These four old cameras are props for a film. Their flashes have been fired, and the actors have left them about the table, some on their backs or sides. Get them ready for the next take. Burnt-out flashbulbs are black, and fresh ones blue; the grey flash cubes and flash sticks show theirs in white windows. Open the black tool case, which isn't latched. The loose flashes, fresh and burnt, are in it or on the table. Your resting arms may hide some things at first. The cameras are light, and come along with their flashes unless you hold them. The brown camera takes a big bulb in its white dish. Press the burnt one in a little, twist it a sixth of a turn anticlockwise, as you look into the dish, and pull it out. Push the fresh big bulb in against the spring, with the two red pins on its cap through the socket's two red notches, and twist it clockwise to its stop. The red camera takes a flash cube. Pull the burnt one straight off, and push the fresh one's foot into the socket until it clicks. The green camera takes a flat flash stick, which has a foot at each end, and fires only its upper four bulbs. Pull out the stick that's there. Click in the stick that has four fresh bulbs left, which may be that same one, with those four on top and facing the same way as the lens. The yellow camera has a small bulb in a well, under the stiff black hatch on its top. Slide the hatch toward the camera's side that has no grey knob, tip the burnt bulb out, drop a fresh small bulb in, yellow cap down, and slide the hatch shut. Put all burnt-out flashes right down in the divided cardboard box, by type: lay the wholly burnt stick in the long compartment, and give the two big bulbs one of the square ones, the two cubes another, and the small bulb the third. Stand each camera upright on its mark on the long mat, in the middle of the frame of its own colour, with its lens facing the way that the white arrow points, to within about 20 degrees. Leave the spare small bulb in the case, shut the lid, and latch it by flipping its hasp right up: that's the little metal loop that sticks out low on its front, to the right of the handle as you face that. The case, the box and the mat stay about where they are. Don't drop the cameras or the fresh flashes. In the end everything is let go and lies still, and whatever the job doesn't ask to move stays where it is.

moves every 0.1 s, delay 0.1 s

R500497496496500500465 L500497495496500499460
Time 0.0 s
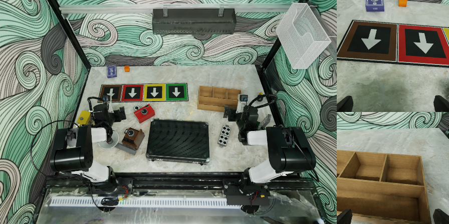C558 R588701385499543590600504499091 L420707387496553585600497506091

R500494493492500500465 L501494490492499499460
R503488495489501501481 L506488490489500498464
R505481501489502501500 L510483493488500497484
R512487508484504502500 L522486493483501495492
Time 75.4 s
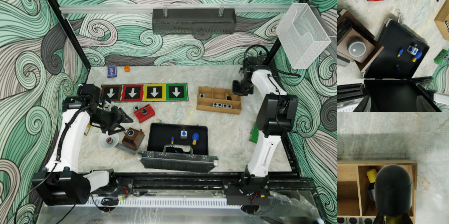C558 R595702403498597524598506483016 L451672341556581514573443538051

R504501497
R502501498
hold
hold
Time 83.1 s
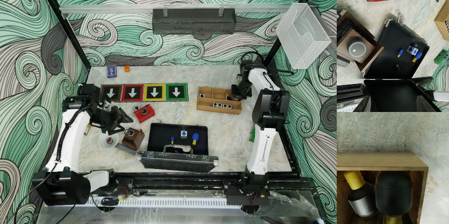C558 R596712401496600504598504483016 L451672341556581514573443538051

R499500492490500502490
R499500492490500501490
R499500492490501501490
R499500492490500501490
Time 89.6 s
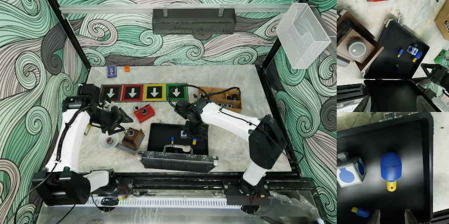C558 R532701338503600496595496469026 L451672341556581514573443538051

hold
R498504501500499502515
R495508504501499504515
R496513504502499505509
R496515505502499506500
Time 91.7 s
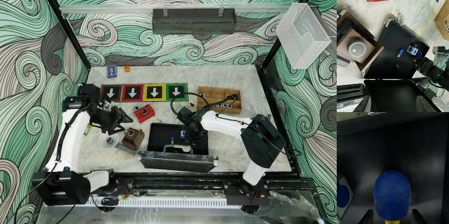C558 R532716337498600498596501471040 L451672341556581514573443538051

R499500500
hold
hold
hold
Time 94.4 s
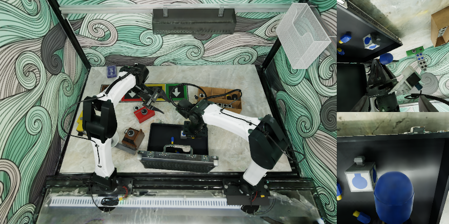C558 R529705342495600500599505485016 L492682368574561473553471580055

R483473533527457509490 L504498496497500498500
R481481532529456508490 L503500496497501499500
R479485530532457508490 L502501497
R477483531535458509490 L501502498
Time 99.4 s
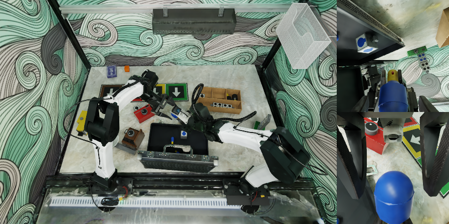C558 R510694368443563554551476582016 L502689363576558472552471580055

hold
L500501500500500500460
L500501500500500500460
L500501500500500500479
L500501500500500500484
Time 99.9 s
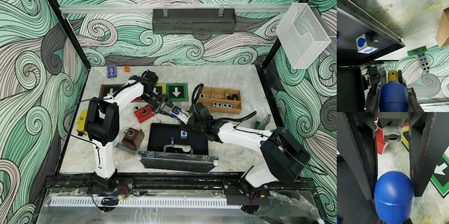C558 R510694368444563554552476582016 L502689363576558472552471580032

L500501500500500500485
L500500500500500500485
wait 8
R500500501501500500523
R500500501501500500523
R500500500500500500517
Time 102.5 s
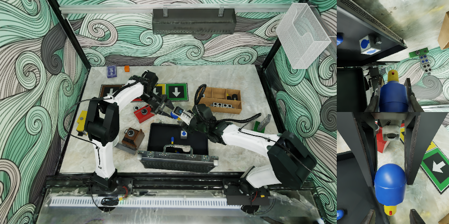C558 R512691365444563554551476582037 L501690363575560471553473580032

R513488488 L438490488522518518490
R509496492 L423481489528522520490
R507505495 L414479488530527523490
R506507496498500498500 L412481487530532525490
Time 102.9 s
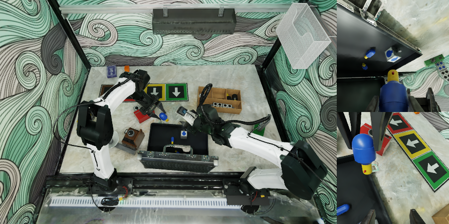C558 R514685362442560555552475582037 L484688360559577475569467565032

R505505497 L412485486528536526490
R504503497 L411488486526539526490
R503501498 L410493481521542525490
R502499499 L410499476516544525490
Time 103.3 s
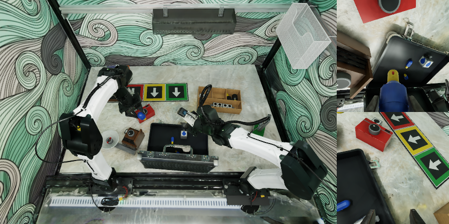C558 R515687361443562554552476582037 L458682359535593488590470531032

R501498499 L414510465506546525490
R501499499 L418516460499547524490
L429520460492544521490
L438521462488540518490
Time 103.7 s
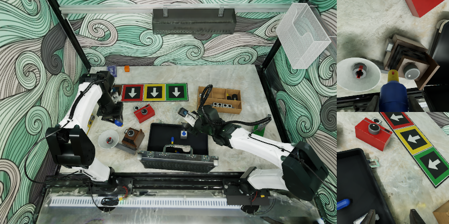C558 R516687361443562554552475582037 L433684350509599488599490492032

L456520474490531513490
L470519483493523509490
L482519491496514505490
L488519493497508503490
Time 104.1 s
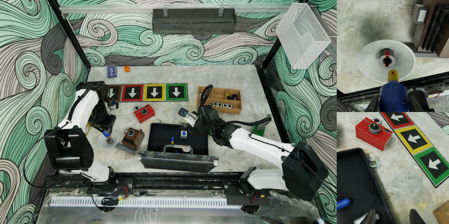C558 R516687361443562554552476582037 L422690342493597477594498465032

L491513497498504503490
L493507500500503502490
L494502502
L494502500
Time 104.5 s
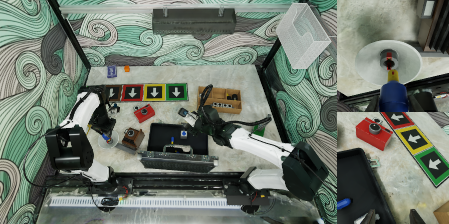C558 R516687361443562554551476582037 L421694341491597476592499461032

L494501499
L495501498
L496500499
L497500499
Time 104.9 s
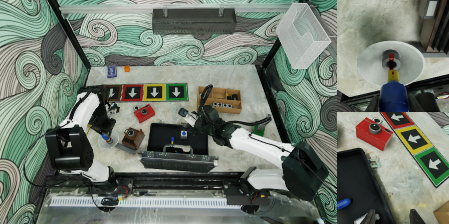C558 R516687361443562554551476582037 L420695341490597476592499460032

hold
hold
hold
hold
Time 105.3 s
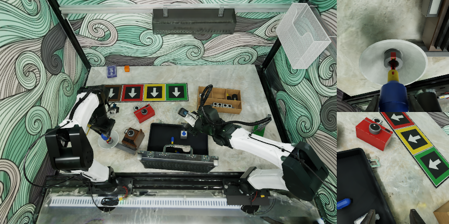C558 R516687361443562554551476582037 L419695341490597476591500460032

hold
L501505501
L502510502499500499490
L502509503
L502506503
L502504503
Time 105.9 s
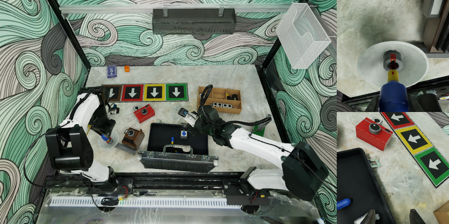C558 R516687361443562554551476582037 L419696341490597476591500460032

L502504502
L502504502
L502504501
L502503501
L501502501
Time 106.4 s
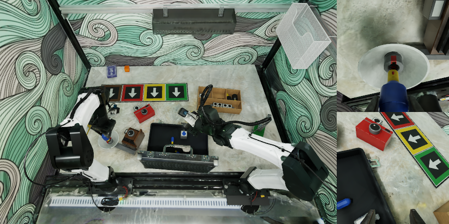C558 R516687361443562554551476582037 L419697341490596476591500460032

hold
hold
hold
hold
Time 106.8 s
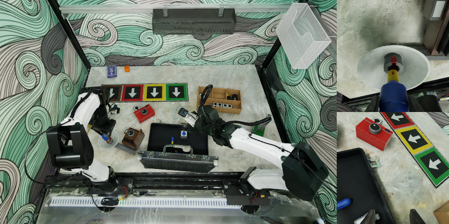C558 R516687361443562554551476582037 L419697341490596475591499460032

L501502501
L502505502
L502506502
L502508501
L501508499
L501509499
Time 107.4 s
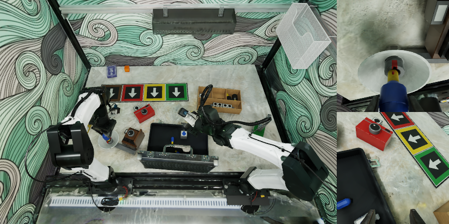C558 R516687361443562554551476582037 L419698342490596475591499460032

L500510500
L500510500
L500510500
L500509500
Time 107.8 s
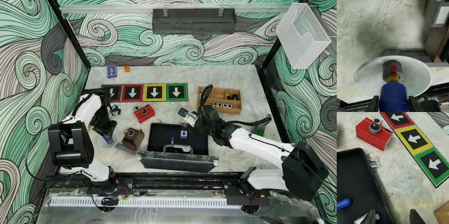C558 R516687361443562554551476582037 L419701342490596475591499460032

L500509500
L500509500
L500509500
L500508500
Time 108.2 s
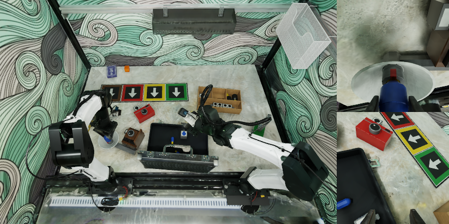C558 R516687361443562554551476582037 L420703342490596475591499460032

L500507499
L500507499
L500507499
L500507499
L500506499
L500500500
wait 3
L500503501
L501505502501500499490
L501507503
L502509504
L502509504501503499490
L502509504501506499490
L502509503501513499490
L503508503501520499490
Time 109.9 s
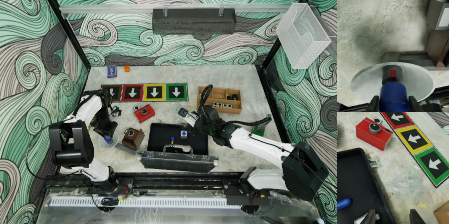C558 R516687361443562554551476582037 L420703342490596475590499457032

L503508502501525498490
L503508501501528498490
L503508501501529498490
L504509501501529498490
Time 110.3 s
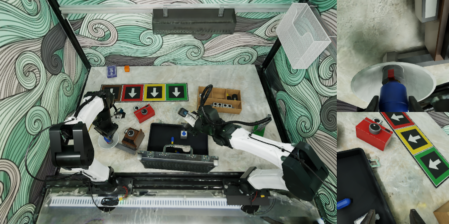C558 R516687361443562554551476582037 L420703342486596477581498441032

L504509501500529498490
L504508501500529497490
L504508500499529497490
L504508500499529497490
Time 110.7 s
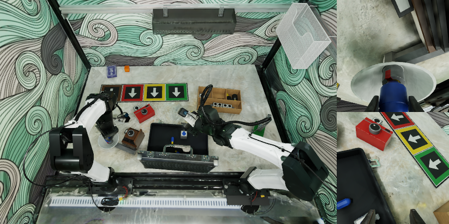C558 R516687361443562554551476582037 L421703342479596483559498419032

L504509499499530497490
L504509498499530497490
L504509498499529497490
L504509497498528497490
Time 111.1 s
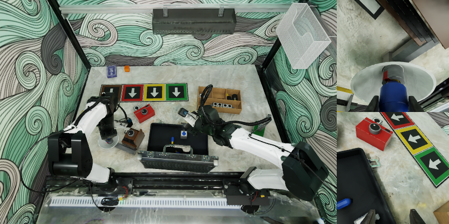C558 R516687361443562554551476582037 L421703342476597489535498406032

L504509497498526497490
L504509497498525497490
L504509496498523497490
L504509496497522498490
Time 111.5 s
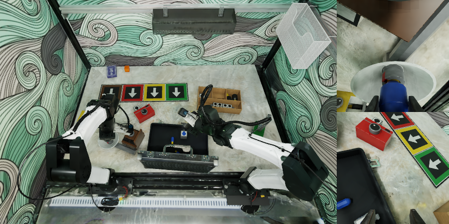C558 R516687361443562554551476582037 L422703342475597495511498401032

L502505498499516499490
L500502501500510501490
L500502501500506500490
L500502500500504500490
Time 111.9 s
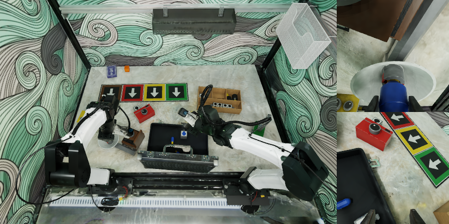C558 R516687361443562554551476582037 L422703342475597498498498400032

L501502500500503500490
L501502500
L501502500
L501502500
L501502500
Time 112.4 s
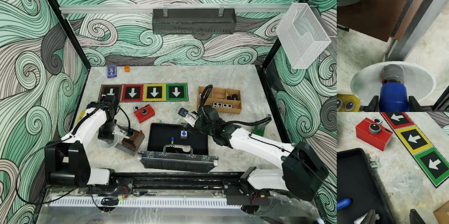C558 R516687361443562554551476582037 L422703342475597498497498400032

L501502500
L500502500
L500502500
L500502500500501500520
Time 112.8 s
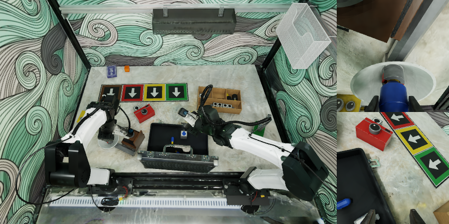C558 R516687361443562554551476582037 L422703342474597499496498400032

L500502500500501500520
L500502500501500500515
hold
hold
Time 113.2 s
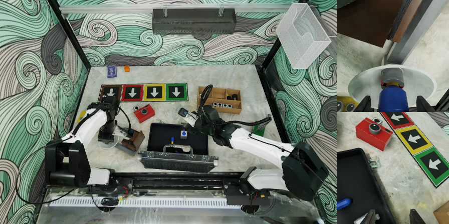C558 R516687361443562554551476582037 L422704342474597499494497400050

L500498500
L500498498
L500498497499499500500
L501495496
L501493495
L502488494498499500500
L502484494497498500500
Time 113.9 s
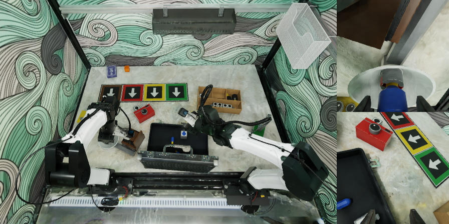C558 R516687361443562554551476582037 L422704341474597498494497400050

L503476493497497500500
L504471491496496500500
L508462497500491499500
L511454503504486497500
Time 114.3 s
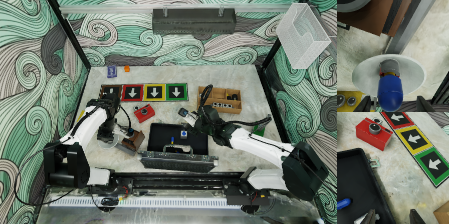C558 R516687361443562554551476582037 L423698341474596497495495400050

L513463505506475495500
L513476503505465493500
L513491499502456492500
L514497501502451492500
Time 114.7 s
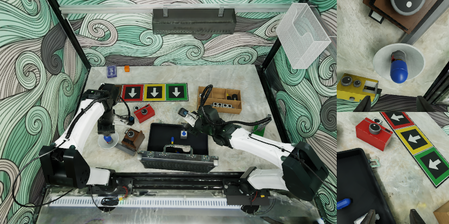C558 R516687361443562554551476582037 L426687345478598500516504401050

L514497503504447492500
L513496505505445493500
L511496505505444494500
L509496506505443495500
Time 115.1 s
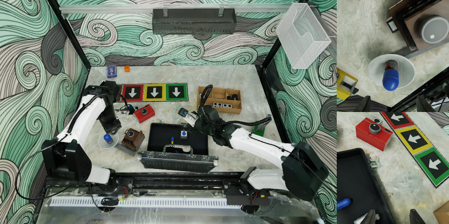C558 R516687361443562554551476582037 L429686346486599496559506419050

L507497506504443495500
L507497507503443496500
L506499509501443495500
L506500511499443495500
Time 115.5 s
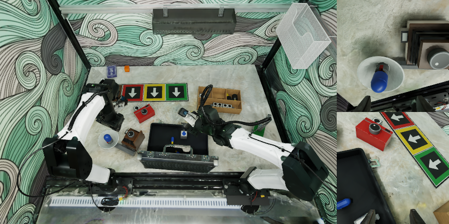C558 R516687361443562554551476582037 L431686347492600495591505459050

L506502512497442494500
L508502513495443494500
L510504513494443493500
L511505513493443493500
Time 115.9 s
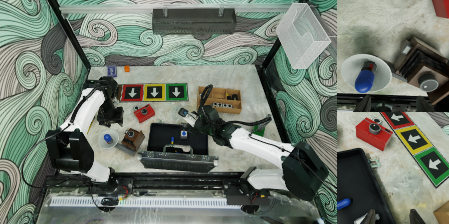C558 R516687361443562554551476582037 L432688349501600490599500511050

L513507510493443493500
L515509510493443493500
L518511503494446494500
L519515495492449495500
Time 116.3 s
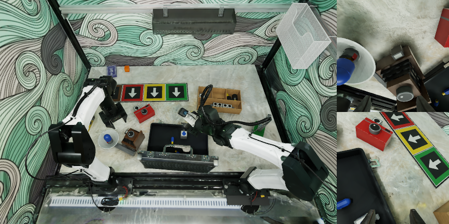C558 R516687361443562554551476582037 L435690351511599487585497553050

L518515486492458496500
L517508484495466497500
L512501491499478498500
L507498497500486499500
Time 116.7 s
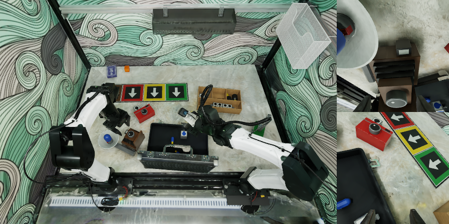C558 R516687361443562554551476582037 L441696345520597485556502583050

L503498502500491499500
L502499502500495500500
L501499500500496500500
hold
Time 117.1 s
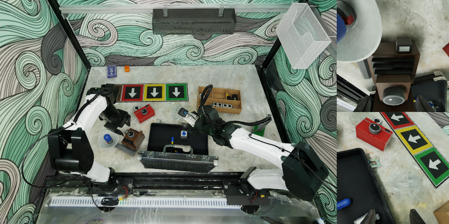C558 R516687361443562554551476582037 L442696345522597487547501588050

hold
hold
hold
hold
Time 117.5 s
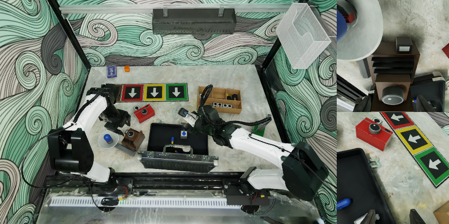C558 R516687361443562554551476582037 L443696345523597488544501590050

hold
hold
hold
L500500502500501500540
L500501503501500499540
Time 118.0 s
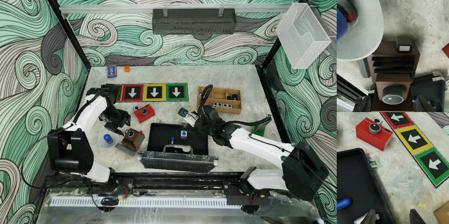C558 R516687361443562554551476582037 L443695344523597488544501590060

L502506504502501499520
L503511505
L503516503
L505519503
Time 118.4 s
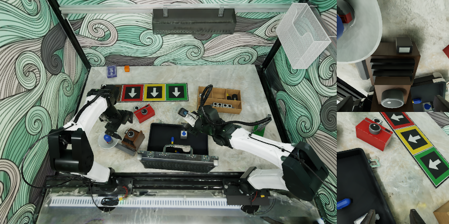C558 R516687361443562554551476582037 L443697344523597488544500590090

L506522502
L506523502
L506522502
L505521503500500500500
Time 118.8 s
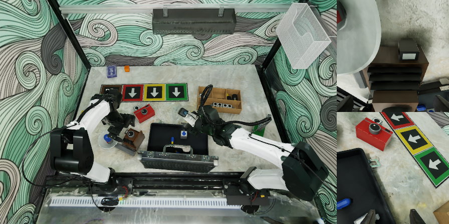C558 R516687361443562554551476582037 L444704343523597488545500589090

L505518503
L504516503
L503513501
L502511500498500500500
